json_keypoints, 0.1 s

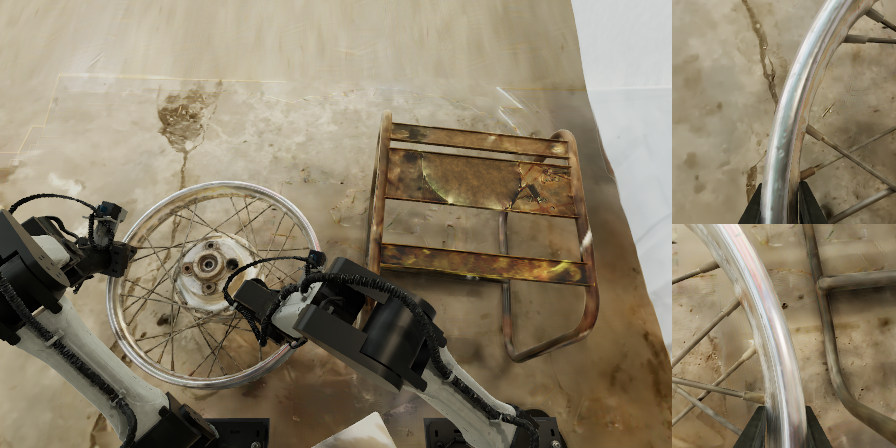R 273 61 182, 50 -21 -84, -29 -95 6, 24. L 386 479 177, 54 -18 -82, -27 -96 4, 21. Camera 14 13 1059, 44 0 -90, 0 -100 -1
{"right": {"points": [212.7, 85.9, 282.7, 279.4, 81.4, 180.7, 266.6, 39.8, 183.5]}, "left": {"points": [321.4, 501.5, 275.9, 380.8, 459.6, 178.2, 391.7, 499.0, 176.5]}}

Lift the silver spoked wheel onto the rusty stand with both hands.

{"right": {"points": [220.1, 102.3, 311.9, 294.7, 93.8, 217.7, 289.5, 74.5, 217.5]}, "left": {"points": [323.7, 501.7, 320.2, 392.6, 472.3, 226.0, 398.1, 491.6, 226.1]}}
